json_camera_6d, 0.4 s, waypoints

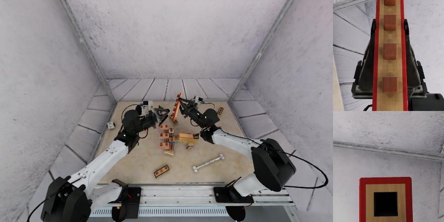R 76 -56 623, -69 -68 25, -13 46 88, 31. L 0 14 575, 86 -39 33, 12 -47 -87, 57. Camera 784, 0 -65 -76
{"right": {"position": [0.076, -0.056, 0.623], "rotation": [0.712, -0.573, 0.406, -0.132, 0.459, 0.879], "gripper": 0.031}, "left": {"position": [0.000, 0.014, 0.575], "rotation": [-0.492, -0.795, 0.355, 0.124, -0.468, -0.875], "gripper": 0.057}}

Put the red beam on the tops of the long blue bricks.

{"right": {"position": [0.077, -0.056, 0.622], "rotation": [0.711, -0.574, 0.407, -0.129, 0.463, 0.877], "gripper": 0.000}, "left": {"position": [0.028, 0.005, 0.583], "rotation": [-0.489, -0.794, 0.361, 0.123, -0.472, -0.873], "gripper": 0.057}}
